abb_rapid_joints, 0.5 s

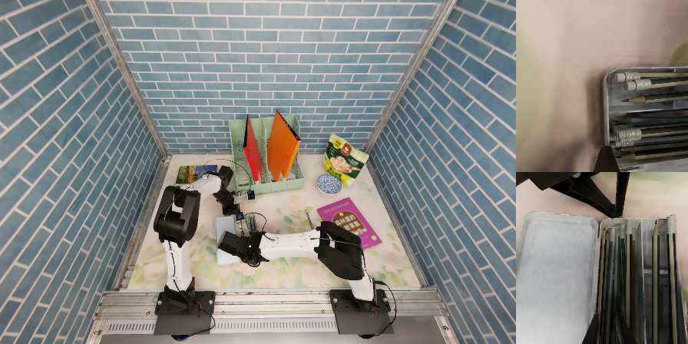R joints 74 119 81 -27 33 52, 220 118 56, 61 18 -77, 25 -97 -3, 14. L joints -16 115 79 -51 24 62, 339 137 38, -8 -40 -91, -97 -17 16, 0. Camera -123 64 885, 64 -2 -77, -1 -100 1
T_ROB_R: MoveAbsJ [73.6,119.1,80.7,-26.6,33.1,52.2], vmax, fine, tool0;
T_ROB_R: g_MoveTo 13.9;
T_ROB_L: MoveAbsJ [-15.6,115.3,78.6,-51.2,23.9,62.0], vmax, fine, tool0;
T_ROB_L: g_MoveTo 0.0;

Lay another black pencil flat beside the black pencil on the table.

T_ROB_R: MoveAbsJ [73.5,118.7,80.5,-30.2,35.2,57.9], vmax, fine, tool0;
T_ROB_R: g_MoveTo 12.6;
T_ROB_L: MoveAbsJ [-16.0,116.5,77.8,-50.9,22.9,61.7], vmax, fine, tool0;
